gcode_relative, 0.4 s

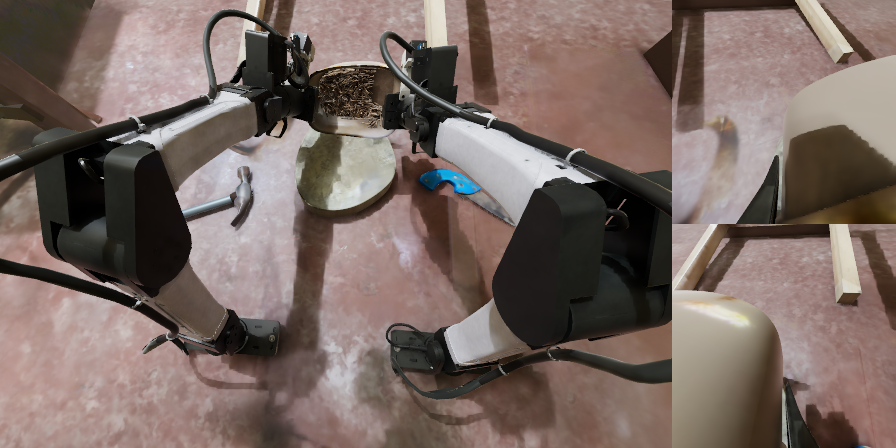R 512 -110 151, 76 15 -63, 13 -99 -8, 5. L 529 86 149, 71 -31 -63, -34 -94 8, 7. Camera 72 -16 599, 32 5 -95, 7 -100 -3

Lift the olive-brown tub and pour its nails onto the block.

T1 G91 G1 X-0.8 Y-1.4 Z-4.0 A-1.0 B-6.1 C0.4 S0.0
T2 G91 G1 X-0.8 Y-0.7 Z-4.8 A-0.9 B-6.4 C-0.1 S0.2
